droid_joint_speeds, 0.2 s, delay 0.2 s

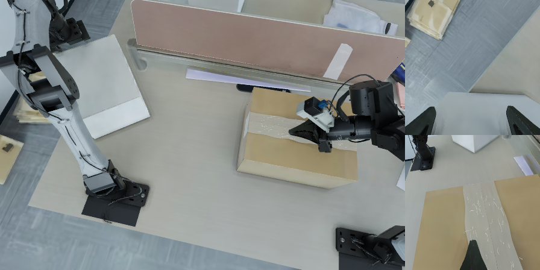R joints 37 86 65 -32 -38 -31, 240 -89 183, 1 78 -63, 99 -10 -10, 0. L joints 31 130 126 -66 -3 -8, 442 679 132, 26 23 -94, 64 -77 -1, 89. Camera -36 107 749, 35 8 -93, 21 -98 0

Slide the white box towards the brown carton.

[0.00, 0.00, 0.00, 0.00, 0.00, 0.00, 1.00, 0.00, 0.00, 0.00, -0.01, -0.01, -0.01, 0.02]
